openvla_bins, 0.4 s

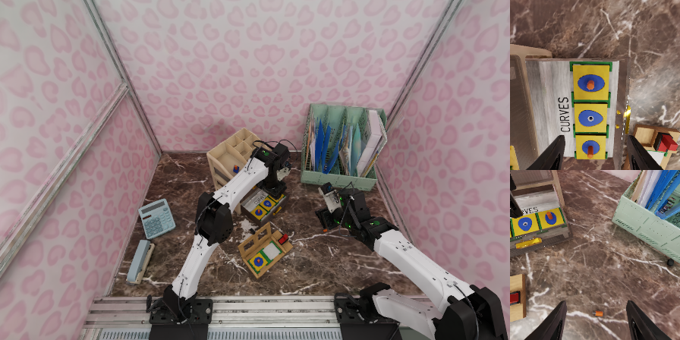R 259 146 830, -23 -6 97, 90 -38 19, 64. L 69 93 907, 14 53 83, 74 50 -45, 61. Camera 887, -1 -64 -77

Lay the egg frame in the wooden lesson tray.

128 128 128 128 128 128 170 123 138 139 126 125 129 165
